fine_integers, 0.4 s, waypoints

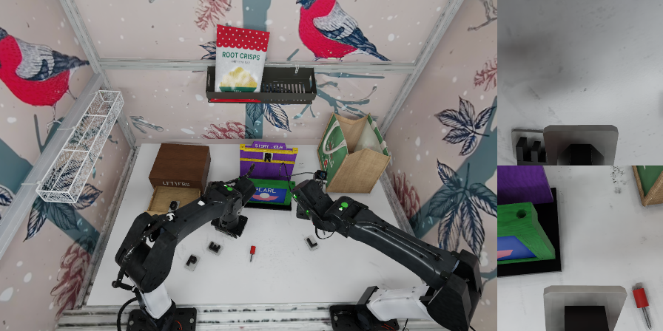R 296 -154 197, 66 -9 -74, -18 -98 -4, 18. L 252 106 96, 5 0 -100, -40 -92 -2, 23. Camera -128 72 919, 63 -3 -78, -2 -100 2
29635,-15408,19674,28930,-2916,11124,1779,25231,10607,9602,-30645,6338,-741,2306

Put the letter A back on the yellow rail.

24538,-13463,16340,30315,-3172,5723,544,27860,13014,11865,-30321,5218,-6250,0
